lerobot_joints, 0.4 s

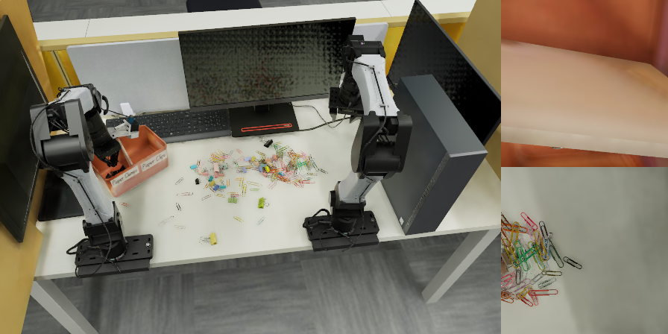R joints -7 72 76 -84 0 7, 221 -339 217, 19 -2 -98, -25 -97 -3, 45. L joints 6 91 63 -64 5 61, 258 325 85, -3 -8 -100, -81 -58 7, 13. Camera -559 16 977, 64 -8 -76, -12 -99 0
{"right_j1.pos": -7.3, "right_j2.pos": 71.6, "right_j3.pos": 76.2, "right_j4.pos": -83.8, "right_j5.pos": 0.0, "right_j6.pos": 7.2, "right_grip.pos": 48, "left_j1.pos": 6.4, "left_j2.pos": 90.8, "left_j3.pos": 62.5, "left_j4.pos": -64.1, "left_j5.pos": 4.5, "left_j6.pos": 60.8, "left_grip.pos": 14}

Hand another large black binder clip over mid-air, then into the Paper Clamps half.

{"right_j1.pos": -7.9, "right_j2.pos": 72.9, "right_j3.pos": 75.9, "right_j4.pos": -83.6, "right_j5.pos": 1.4, "right_j6.pos": 6.9, "right_grip.pos": 47, "left_j1.pos": 5.2, "left_j2.pos": 94.2, "left_j3.pos": 54.0, "left_j4.pos": -54.8, "left_j5.pos": 5.8, "left_j6.pos": 59.5, "left_grip.pos": 0}
